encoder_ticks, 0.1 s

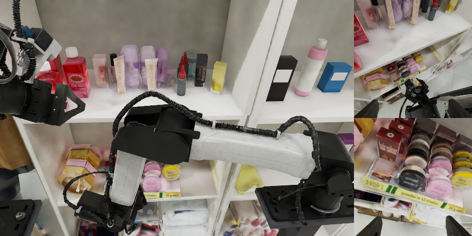R joints 76 177 99 3 54 49, 241 80 -253, 82 -5 -57, 16 -94 31, 75. L joints -52 22 22 -36 -14 -18, 163 169 147, 67 -47 -57, -50 -86 11, 80. Camera -256 4 421, 79 -11 -60, -10 -99 5
2908,4067,3180,2081,2660,2610,75,1460,2296,2293,1640,1892,1848,80

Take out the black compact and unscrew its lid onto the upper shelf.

2890,4111,3215,2105,2692,2564,74,1460,2296,2293,1640,1892,1848,80
